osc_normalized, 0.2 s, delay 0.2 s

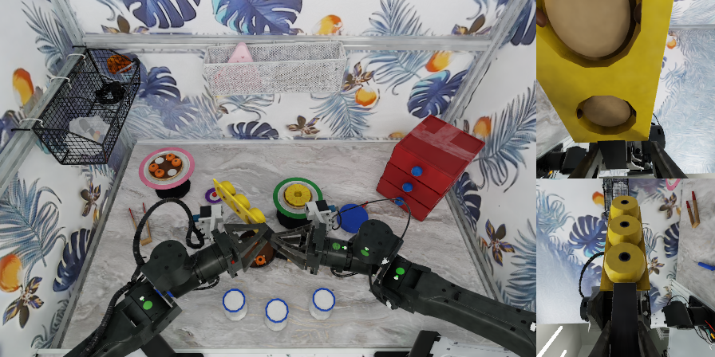R 183 33 299, 24 97 -2, -2 -2 -100, 22. L 191 65 310, 51 -86 3, -2 2 100, 46. Camera -116 58 874, 62 -1 -78, -1 -100 1

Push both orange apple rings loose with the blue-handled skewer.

[-0.003, 0.001, 0.001, 0.004, 0.007, 0.009, 1.00, -0.079, 0.093, -0.005, 0.125, -0.073, -0.092, 0.01]
